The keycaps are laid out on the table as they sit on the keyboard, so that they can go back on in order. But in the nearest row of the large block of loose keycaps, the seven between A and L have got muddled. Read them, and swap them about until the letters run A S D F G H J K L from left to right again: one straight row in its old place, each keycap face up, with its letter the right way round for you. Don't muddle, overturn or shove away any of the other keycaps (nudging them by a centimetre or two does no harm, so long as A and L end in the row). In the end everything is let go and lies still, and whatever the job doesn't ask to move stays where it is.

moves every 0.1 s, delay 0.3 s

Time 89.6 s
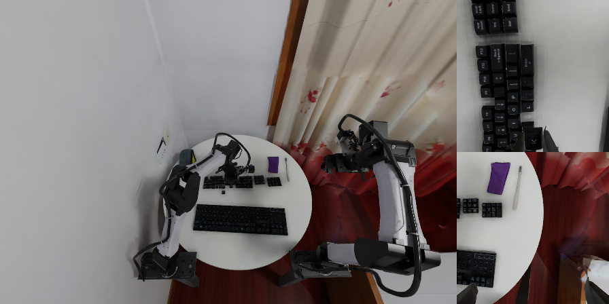C549 R599644353498588547600501502092 L508704375527596498500498400014

L494506510504498505500
L495507509504499503500
L496506508504499502500
L495509505502499503500
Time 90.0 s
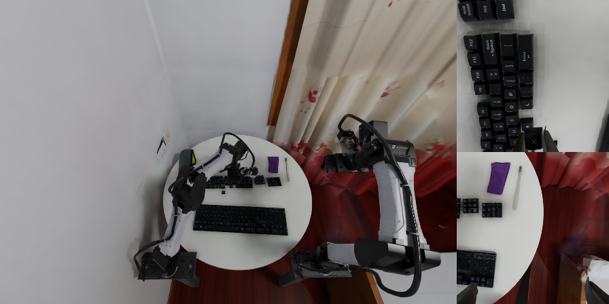C549 R599644353498588547600501502092 L507707376516599498501498400014

L493508502501499504500
L494509502501499503500
L494510502501499503500
L493511501500499503500
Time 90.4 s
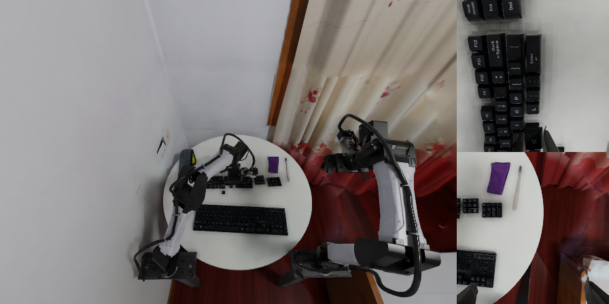C549 R599644353498588547600501502092 L508708377517599500501500400014

L493511501500500504500
L493509501500500503500
L494505502501500503500
L494503502501500503500
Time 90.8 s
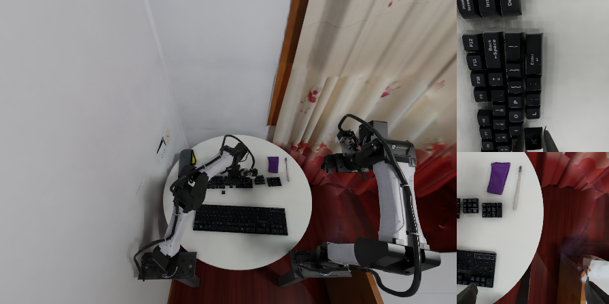C549 R599644353498588547600501502092 L508711377517599500502500400014

L494502503501500503500
L495502503501500503500
L495501503502500503500
L495500503
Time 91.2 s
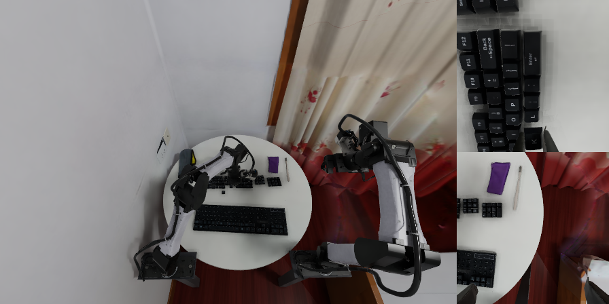C549 R599644353498588547600501502092 L508712377516599500502499400014

L496499502
L498499501
hold
hold
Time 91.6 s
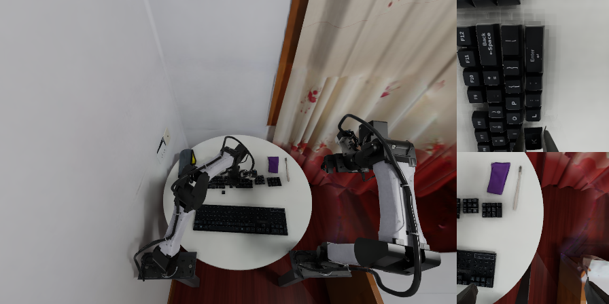C549 R599644353498588547600501502092 L507713377514599501502500400014

hold
hold
L500498500
L500498501
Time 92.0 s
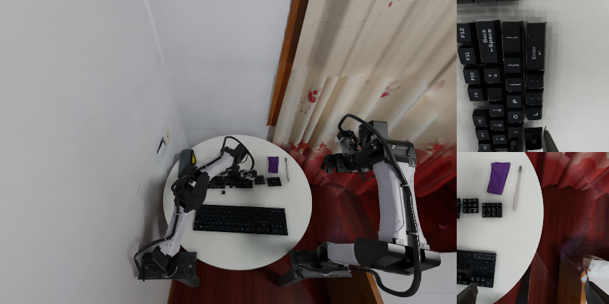C549 R599644353498588547600501502092 L506713377513599501502501400014

L500497501
L501497501
L501497501
L501499500499500500500
L501500499498500501500
L501502500
L502505502
L505505503
L506505502
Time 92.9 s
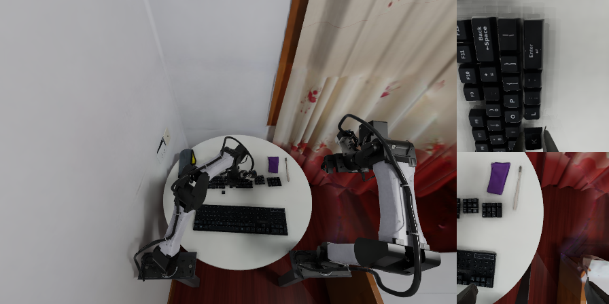C549 R599644353498588547600501502092 L506713376512599499502499400014

L508504502
L510503502
L509502502
L508503501
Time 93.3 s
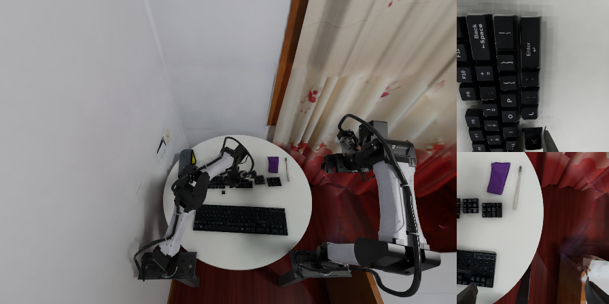C549 R599644353498588547600501502092 L506714377512599499502499400014

L506503501
L505503500
L505498500
L504494500
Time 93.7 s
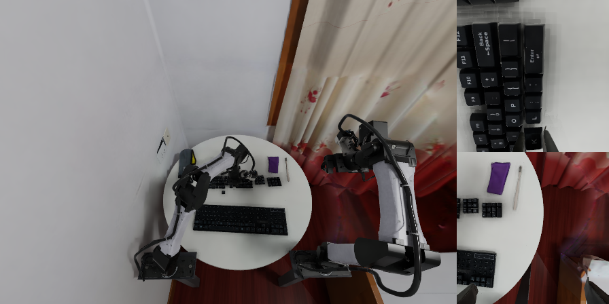C549 R599644353498588547600501502092 L507714377513599500501500400014

L504490501
L504488501
L504491502
L504495502
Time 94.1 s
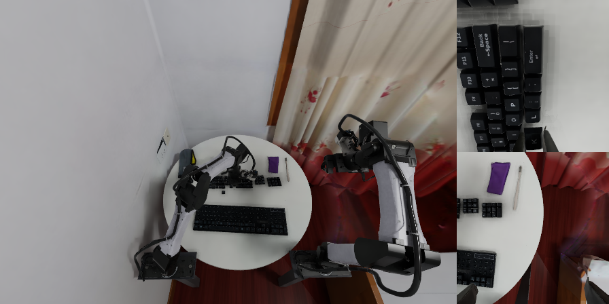C549 R599644353498588547600501502092 L507712377512599499501499400014

L504497501
L504497501
L503498501
L503498501
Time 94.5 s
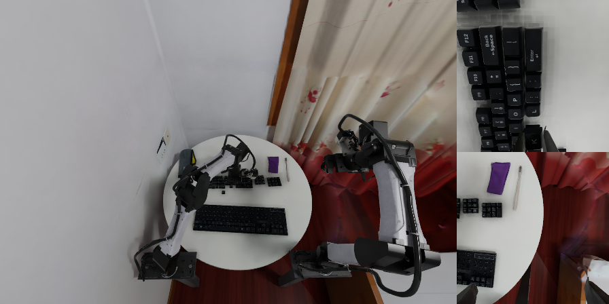C549 R599644353498588547600501502092 L507710377512599499501499400014

L503500500
L502501499
L501502499
hold
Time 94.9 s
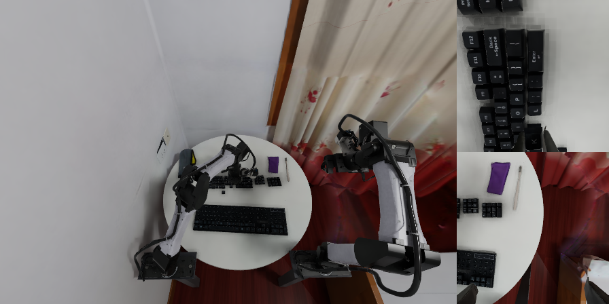C549 R599644353498588547600501502092 L508709378513599500501500400014

hold
hold
hold
hold
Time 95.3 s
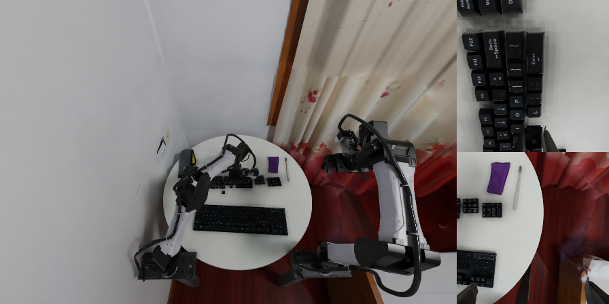C549 R599644353498588547600501502092 L508710377512599500502499400014

L500493501501500493500
L499486502502500487500
L496483500501501483500
L493475500502501480500
L493473501503501479500
L494475498501502479500
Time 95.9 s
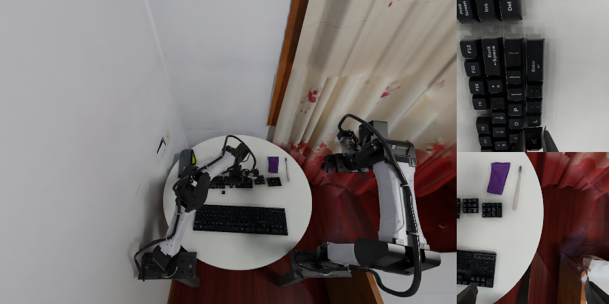C549 R599644353498588547600501502092 L509712377520598499502499400014

L495479496500503479500
L495480496501504479500
L496489495500503485500
L498497494500503491500
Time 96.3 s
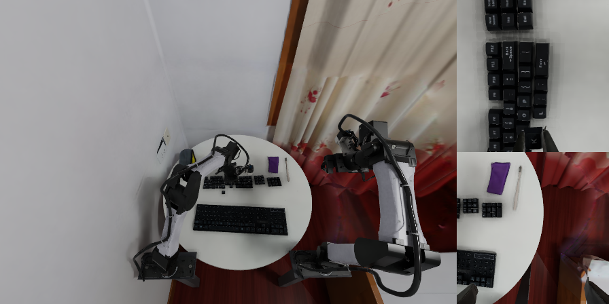C549 R599644353498588547600501502092 L507707379539592503504501400014

L499498494500503495500
L497501495501503497500
L497504496501502497500
L496507496501502498500
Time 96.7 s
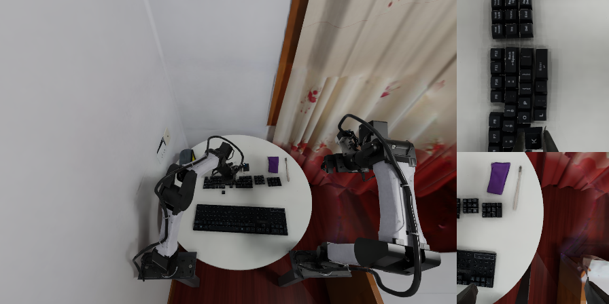C549 R599644353498588547600501502092 L507708379548588502504500400014

L496506495
L495506496
L495508496
L495510496
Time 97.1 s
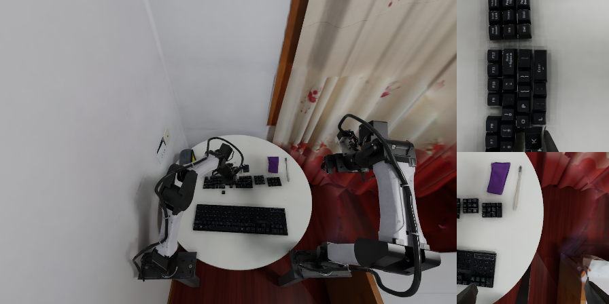C549 R599644353498588547600501502092 L507709379549587502503501400014

L495512495
L495511495
L494510494
L495508495
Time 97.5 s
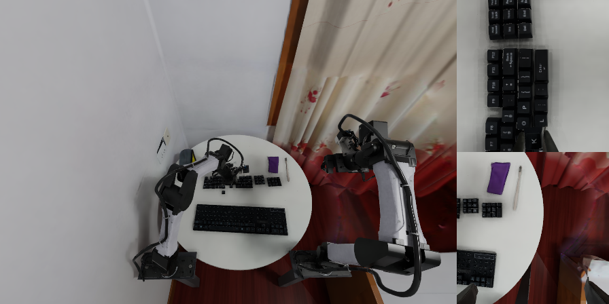C549 R599644353498588547600501502092 L507710379550587503503502400014

L495508495
L495507495
L495507495
L495505496
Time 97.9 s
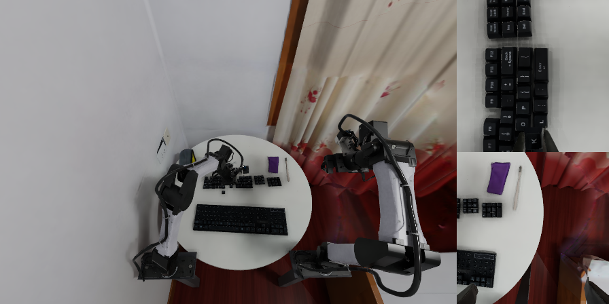C549 R599644353498588547600501502092 L507711379550587503503502400014

L497502499
hold
hold
hold
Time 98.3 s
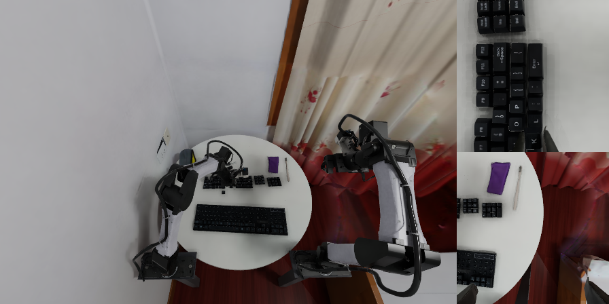C549 R599644353498588547600501502092 L506713377550587502502501400014

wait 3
L498502500499499501500
L496504500499499503500
L496507499498499503500
L496510498498499503500
L496512498497499504500
L496514497497499504500
L496513498497499504500
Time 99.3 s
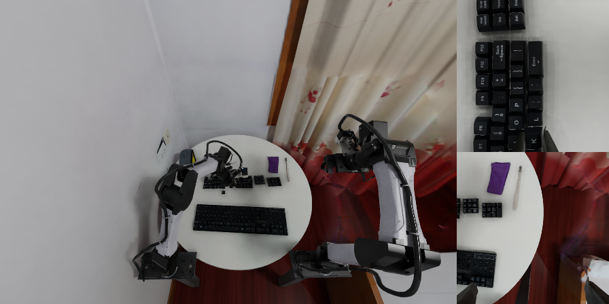C549 R599644353498588547600501502092 L506713377550587501501501400014

L496512498497499504500
L496512498497499504500
L496512498497499504500
L496512498497499504500
L496512498497499504500
L497512499498499503500
L497511499499499503500
L496512498498499504500
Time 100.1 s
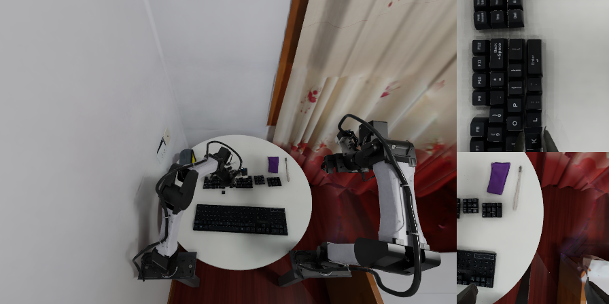C549 R599644353498588547600501502092 L506714377550587500501499400014

L496511498499499504500
L496512498499499504500
L496511498499499504500
L496511498499499504500
L496511498499500504500
L498505500500500503500
L499498503502499502500
L500490505504499501500
L500484505505499500500
L500484505505499500500
L500484505505499500500
L500485505505499500500
L500485505505499500500
L501485505505500500500
L502485503504500499500
L503486502502500497500
L504489501501501497500
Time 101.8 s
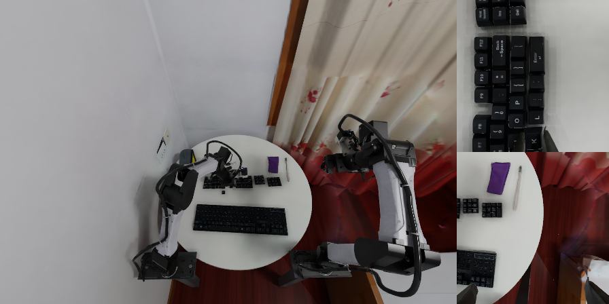C549 R599644353498588547600501502092 L505714378548588502502501400014

L504494499
L503498498
L503497500
L503497500
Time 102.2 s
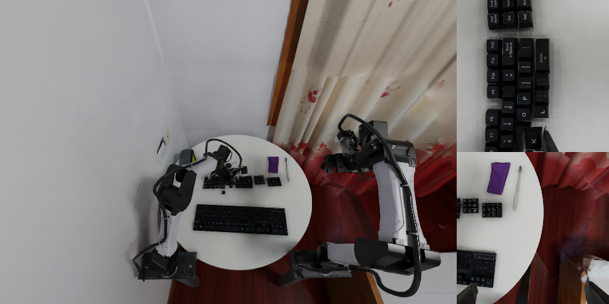C549 R599644353498588547600501502092 L505711379548588504503504400014

L503498500
L502498501
L502498501
L501499502
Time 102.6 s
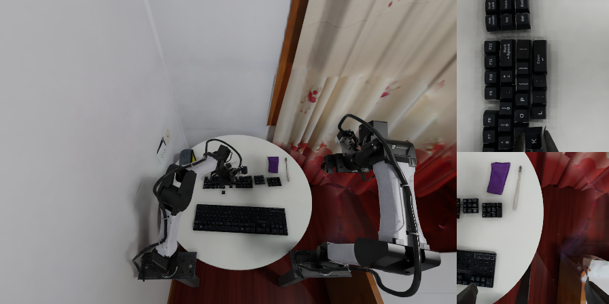C549 R599644353498588547600501502092 L505711378549587503502503400014

L501499502
hold
hold
hold
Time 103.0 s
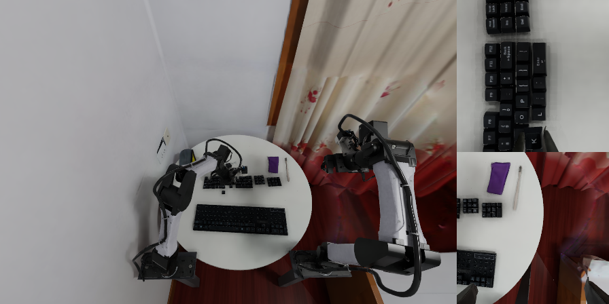C549 R599644353498588547600501502092 L506710379550587504502503400014

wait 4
L498502498499500500500
L497503496497500500500
L498506495
L499508497
L499511498
L498511498
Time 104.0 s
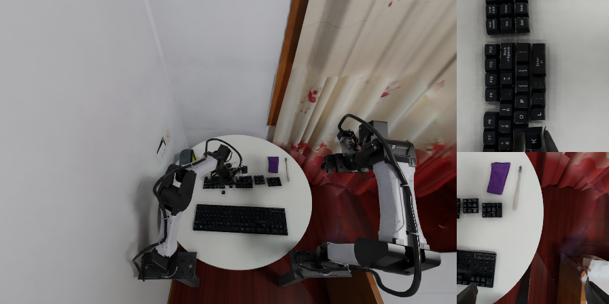C549 R599644353498588547600501502092 L506710378550587502502502400014

L498512497
L497512496
L497512496
L497512496
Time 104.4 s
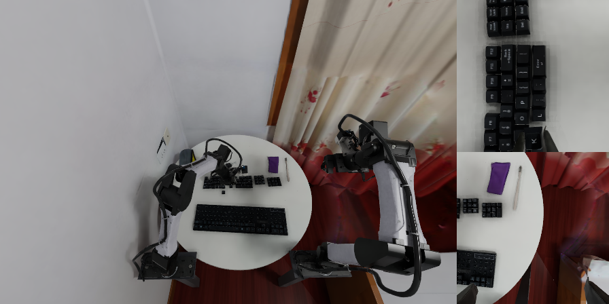C549 R599644353498588547600501502092 L506710378551586503502502400014

L497512496
L496512495
L496511495
L497509497
L498507499
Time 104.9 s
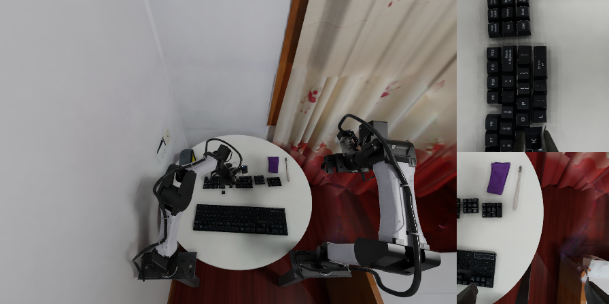C549 R599644353498588547600501502092 L506710378551586503502503400014

L499504500
hold
hold
hold
